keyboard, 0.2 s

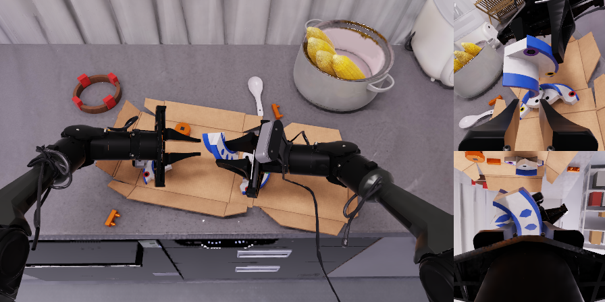R -1 543 323, -94 26 23, -22 4 -97, 35. L -67 560 351, 94 31 16, -1 49 -87, 21. Camera 711, 0 85 52, 100 0 0

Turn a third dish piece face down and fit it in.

R> x35
